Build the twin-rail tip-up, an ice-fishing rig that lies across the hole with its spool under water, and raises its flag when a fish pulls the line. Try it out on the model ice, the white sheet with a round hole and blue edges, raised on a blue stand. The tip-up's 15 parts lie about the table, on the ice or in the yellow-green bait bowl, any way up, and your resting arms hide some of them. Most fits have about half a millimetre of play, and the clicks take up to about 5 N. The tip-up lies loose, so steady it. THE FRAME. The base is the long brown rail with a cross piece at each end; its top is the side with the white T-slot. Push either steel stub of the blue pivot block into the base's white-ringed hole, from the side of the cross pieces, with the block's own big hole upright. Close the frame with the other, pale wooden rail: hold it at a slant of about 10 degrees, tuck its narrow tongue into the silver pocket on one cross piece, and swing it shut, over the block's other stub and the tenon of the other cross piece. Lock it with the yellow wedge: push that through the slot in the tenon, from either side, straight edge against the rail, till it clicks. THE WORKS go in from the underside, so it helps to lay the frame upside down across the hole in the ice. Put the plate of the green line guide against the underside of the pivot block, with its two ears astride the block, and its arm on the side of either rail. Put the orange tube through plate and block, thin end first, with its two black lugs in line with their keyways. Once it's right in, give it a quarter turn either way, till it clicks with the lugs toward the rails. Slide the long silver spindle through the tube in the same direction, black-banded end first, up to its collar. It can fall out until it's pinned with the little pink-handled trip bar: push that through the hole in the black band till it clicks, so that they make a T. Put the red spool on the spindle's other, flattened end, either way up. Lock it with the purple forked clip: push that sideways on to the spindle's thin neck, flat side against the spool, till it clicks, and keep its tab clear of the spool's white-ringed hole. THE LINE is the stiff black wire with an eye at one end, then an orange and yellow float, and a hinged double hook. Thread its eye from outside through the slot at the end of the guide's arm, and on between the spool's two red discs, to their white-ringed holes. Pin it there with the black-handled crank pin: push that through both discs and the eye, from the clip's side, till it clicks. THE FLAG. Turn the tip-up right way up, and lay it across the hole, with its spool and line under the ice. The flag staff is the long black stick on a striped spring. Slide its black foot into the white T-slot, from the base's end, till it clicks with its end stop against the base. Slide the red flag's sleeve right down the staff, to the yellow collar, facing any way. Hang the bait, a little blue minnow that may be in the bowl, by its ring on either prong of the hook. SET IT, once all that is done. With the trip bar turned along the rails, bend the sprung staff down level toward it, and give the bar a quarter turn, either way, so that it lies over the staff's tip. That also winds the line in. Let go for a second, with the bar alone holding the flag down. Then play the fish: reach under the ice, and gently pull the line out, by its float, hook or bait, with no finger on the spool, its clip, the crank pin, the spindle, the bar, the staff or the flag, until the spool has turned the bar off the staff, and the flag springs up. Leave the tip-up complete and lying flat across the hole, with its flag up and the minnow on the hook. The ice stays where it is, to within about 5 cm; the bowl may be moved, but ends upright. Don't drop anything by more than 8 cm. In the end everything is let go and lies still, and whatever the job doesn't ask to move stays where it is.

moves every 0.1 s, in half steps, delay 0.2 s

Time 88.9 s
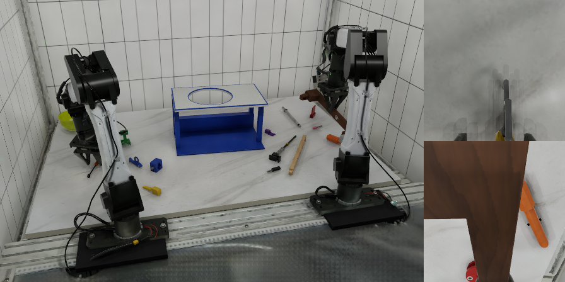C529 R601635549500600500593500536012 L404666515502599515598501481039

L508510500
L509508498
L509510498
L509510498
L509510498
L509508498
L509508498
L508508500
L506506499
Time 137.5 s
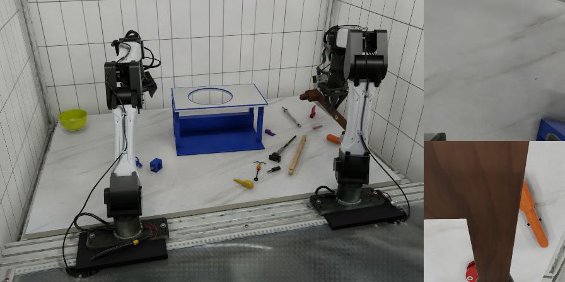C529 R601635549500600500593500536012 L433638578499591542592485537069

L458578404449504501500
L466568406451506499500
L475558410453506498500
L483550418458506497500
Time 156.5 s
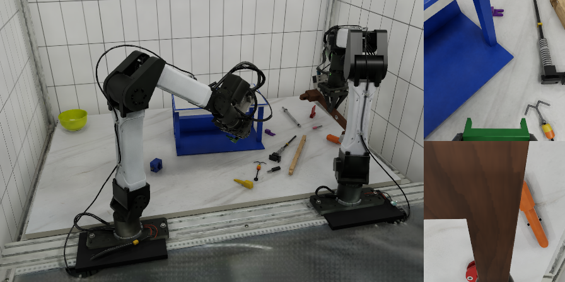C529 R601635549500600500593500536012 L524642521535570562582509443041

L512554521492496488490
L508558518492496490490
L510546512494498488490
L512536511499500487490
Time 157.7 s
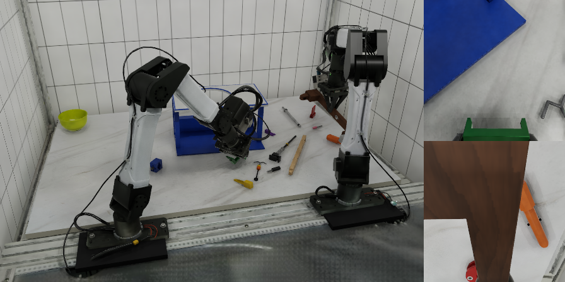C529 R601635549500600500593500536012 L523662524533576555585502447041

L511510505506502491490
L511506505506502491490
L511500505506502491490
L509496504506502493490
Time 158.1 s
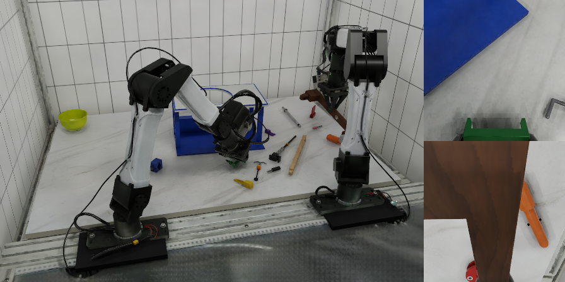C529 R601635549500600500593500536012 L523665524533576555585502447041

L510496502504502493490
L508498502504502493490
L508496502504502493490
L508496502504502493490
L508498502504502493490
L510496502504502493490
L510498502504502493490
L510496502504502493490
L508496502504502493490
L508496502504502493490
L510496502506502493490
L510496502506502493490
L510496502506502493490
L508498500504502493490
L508498500503502495490
L508498500503502495490
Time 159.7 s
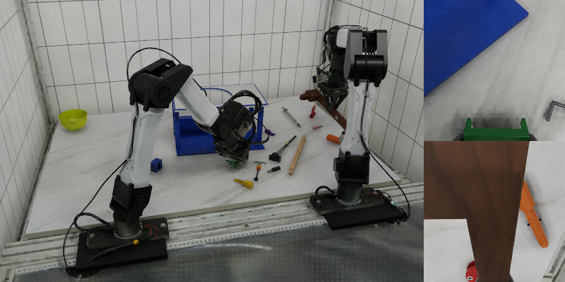C529 R601635549500600500593500536012 L524665524534576556585501447041

L510496502503502495490
L510496502503502495490
L510496502503502495490
L508496502503502495490
L510496502503502495490
L508496502
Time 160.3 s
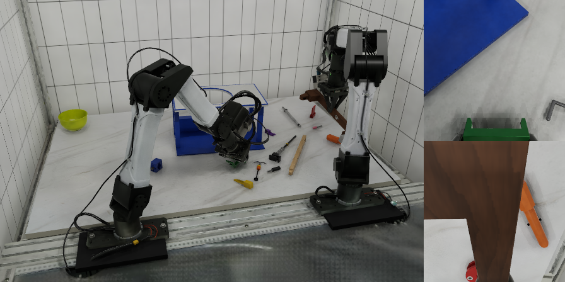C529 R601635549500600500593500536012 L524665524535575556585501447041

L506498499503502497514
L506498499503502497514
L504498499503502497513
L504500499
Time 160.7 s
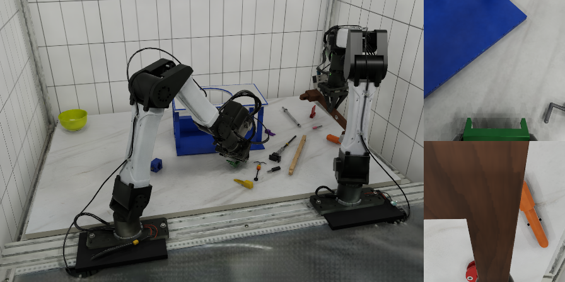C529 R601635549500600500593500536012 L524664525535575557585501447053

L503502497
L503502497
L503502497
L503502497
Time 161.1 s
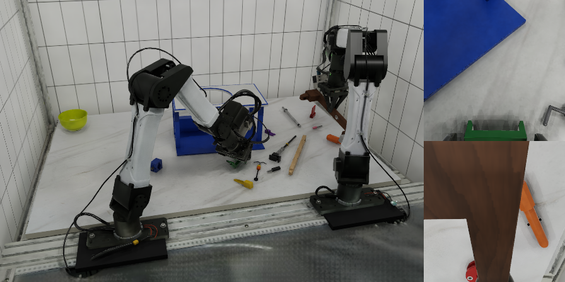C529 R601635549500600500593500536012 L524664525536574557584500447053

L497490487
L489478477
L484464470
L485444468
L486434470
L485440468
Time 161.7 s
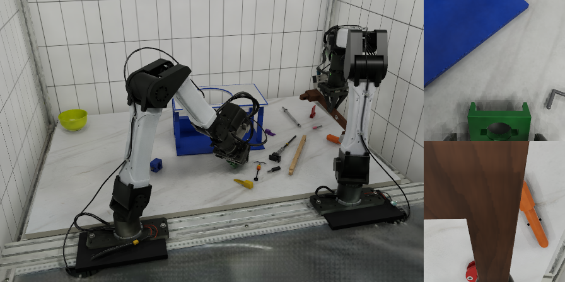C529 R601635549500600500593500536012 L522663522535575556584500446053

L488462473
L490480479
L493492486
L492494488
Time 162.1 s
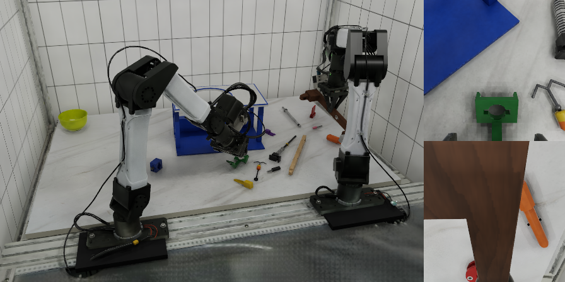C529 R601635549500600500593500536012 L521656519537573557584500446053

L494492490
L495488493
L497488493
L497486493
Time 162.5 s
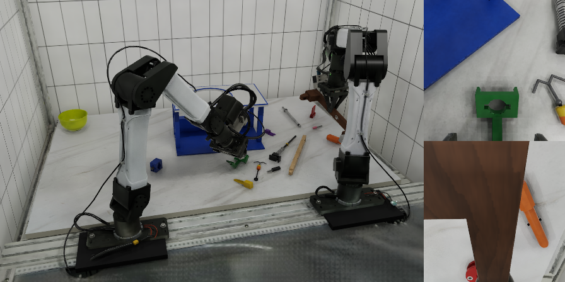C529 R601635549500600500593500536012 L520657519536574557584500446053

L497486493
L497486493
L497486493
L497486493
L497488495
L498490498
L498496500
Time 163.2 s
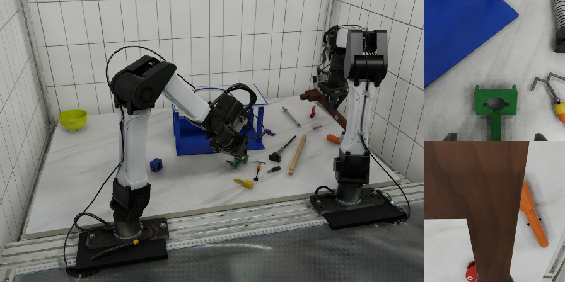C529 R601635549500600500593500536012 L520656518537574556584500446053

hold
hold
L484486490494492499500
L468474478490486498500
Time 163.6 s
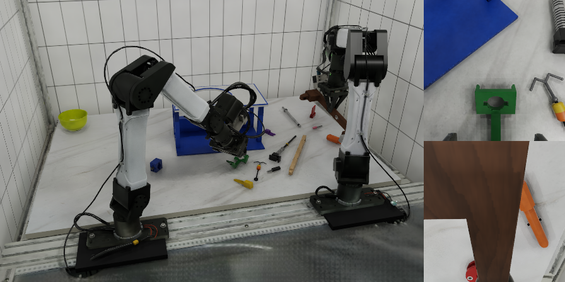C529 R601635549500600500593500536012 L520655518537574557584500446053

L449462464484480496506
L436460455480476496506
L442476458480478498500
L434490456475474501505
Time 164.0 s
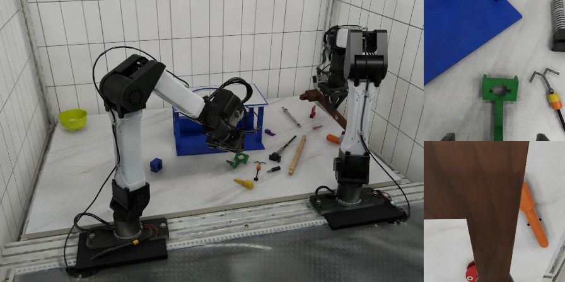C529 R601635549500600500593500536012 L515648513535575556588495452058

L423496458471470502505
L424500463473470502500
L420496464471466500500
L416498463467464499500
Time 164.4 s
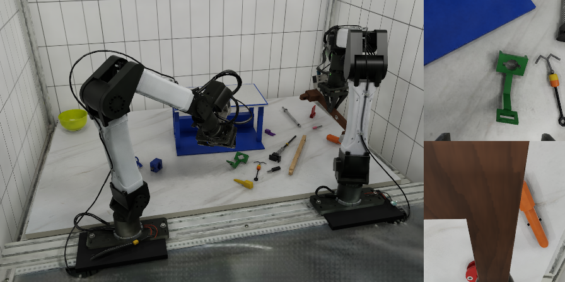C529 R601635549500600500593500536012 L506643508530579553593489464063

L410500463462460496507
L414498464461458493507
L422494464461458493506
L431490468463460492500
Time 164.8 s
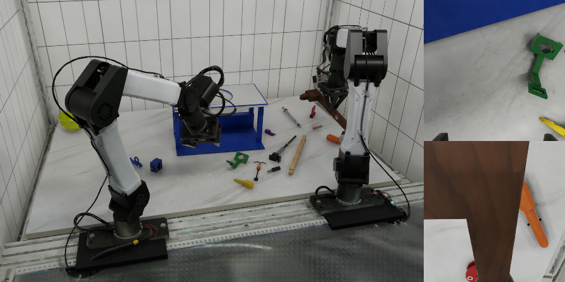C529 R601635549500600500593500536012 L494642504522585548597484483068

L434488473463460492505
L434490475463458490500
L437494478463458490505
L439496480463460490500
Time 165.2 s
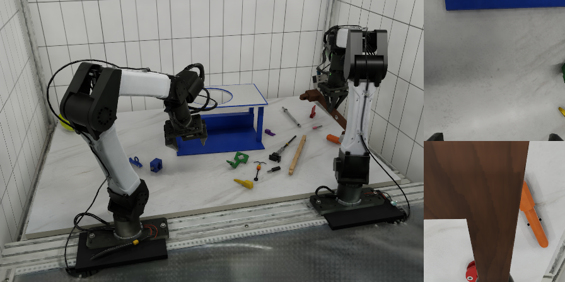C529 R601635549500600500593500536012 L481641500515592536597480511075

L442496483463460490500
L446500486461460489500
L450506487459462489506
L453510489460462487506
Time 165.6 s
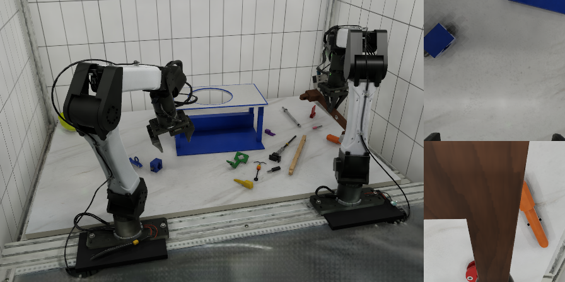C529 R601635549500600500593500536012 L471639500512595527592479533078

L454512494462462487500
L455512498462460487500
L456514503462460487500
L458516505462460487500
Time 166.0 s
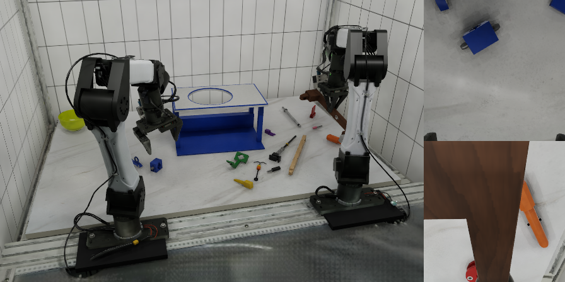C529 R601635549500600500593500536012 L461641501512598513580483558083

L464522514462460485500
L468528522462460485500
L481534529468466487500
L492534527474474488500
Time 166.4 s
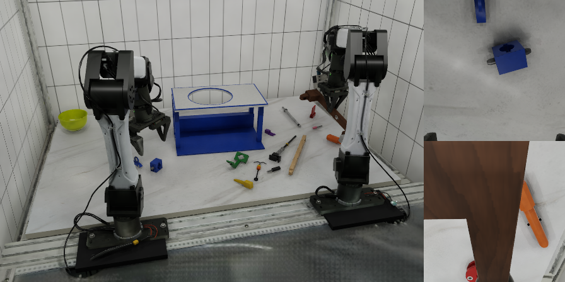C529 R601635549500600500593500536012 L453644505515599501564490576083

L501530523478480489500
L502522519483484492500
L500518516485486493500
L502518511487488493500
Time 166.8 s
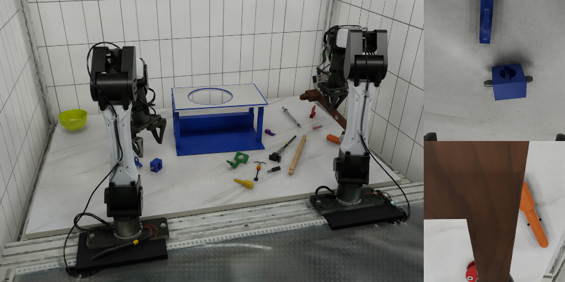C529 R601635549500600500593500536012 L452649510518598494556495583083

L500518510487488493500
L500518510487490493500
L499518512489490495500
L499518512489492495500
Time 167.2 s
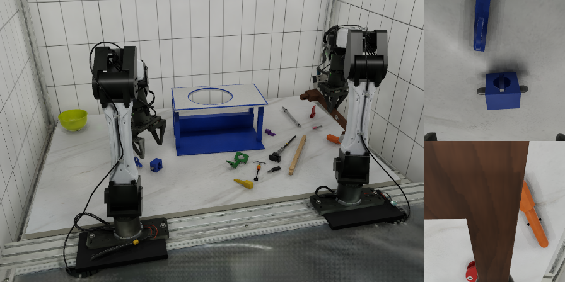C529 R601635549500600500593500536012 L452652511520598491552497585083

L500516510489492495500
L501512506491494494500
L502508502493494494500
L500506500493496494500
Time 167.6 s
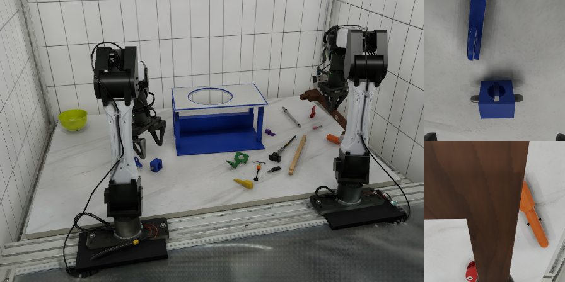C529 R601635549500600500593500536012 L452653513520597490550498586083

L500506498493496496500
L500506498493496496500
L498506498493496496500
L498506498493496496500
L500506498493498496500
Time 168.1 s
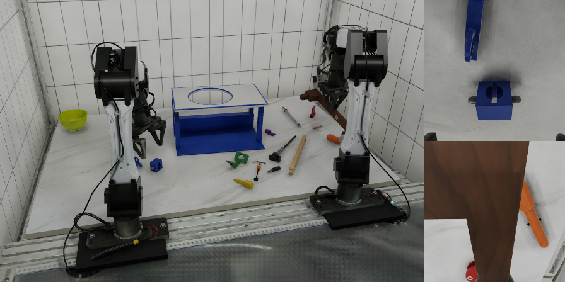C529 R601635549500600500593500536012 L452653514520597490550498587083

L500506498493498496500
L498506498493498496500
L498506498493498496500
L500506498493498496500
L500506498493498496500
L498506498493498496500
L498506498493498496500
L498506498493498496500
L498506498493498496500
L498506498493498496500
L501506496493498496500
L501504494493498496500
L502500492495500497500
L501498494
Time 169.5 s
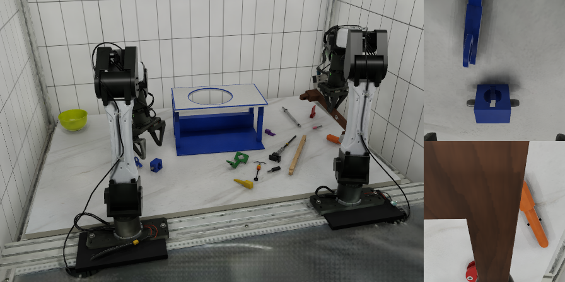C529 R601635549500600500593500536012 L451654514521597489549499587083

L501500494
L501500494
L501500494
L507520489
L509534488
L509538486
L511542488
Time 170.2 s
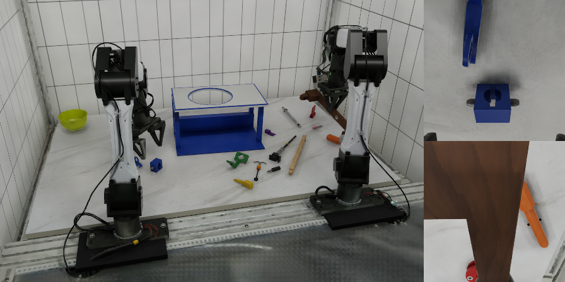C529 R601635549500600500593500536012 L452655514522597489548499587083

L512538492
L512532494
L512530492
L512528494
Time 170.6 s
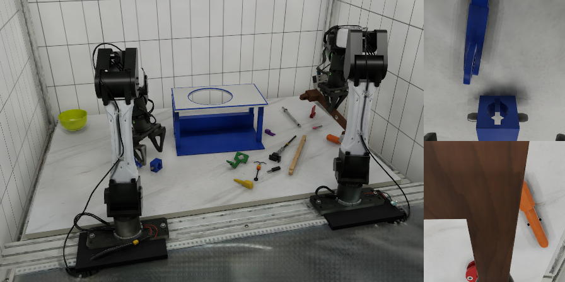C529 R601635549500600500593500536012 L452660513522597488548500588083

L512530490
L512528490
L512528490
L512528490
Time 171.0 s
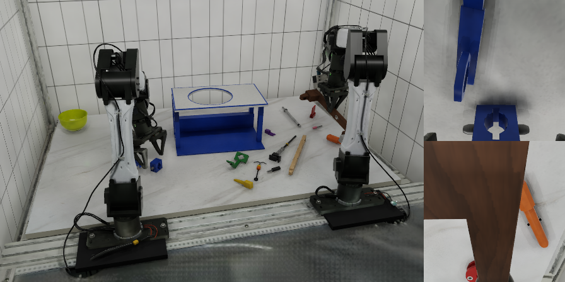C529 R601635549500600500593500536012 L453663513522597489548499588083

L510522490
L508518490
L508512492
L508512492
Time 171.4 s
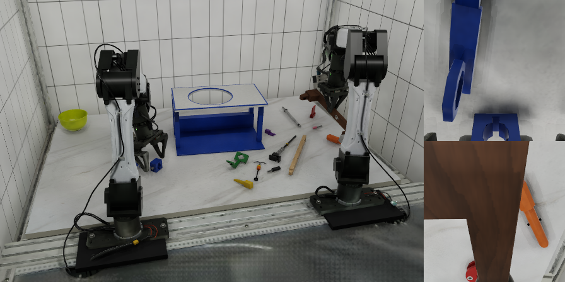C529 R601635549500600500593500536012 L453665513522597489548499588083

L507512489
L507512489
L507510489
L507510487
L507510487
L507510487
L507510487
L507510487
L507508489
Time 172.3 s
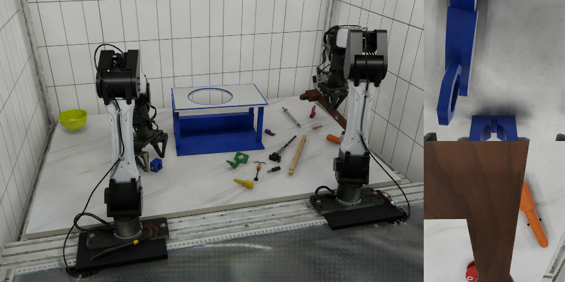C529 R601635549500600500593500536012 L453665513522597489548499588083

L505506495
L502504498
hold
hold
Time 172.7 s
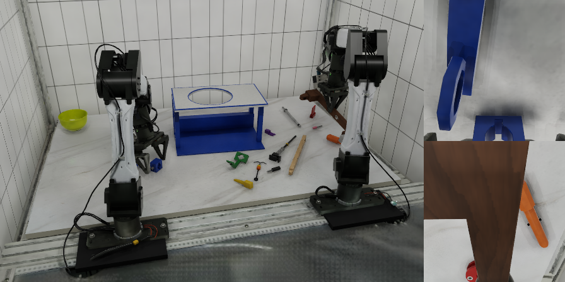C529 R601635549500600500593500536012 L454666511522597488548500588083

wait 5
L500498502500500500460
L498498502500500500460
L498498502500500500460
L498496502500500500460
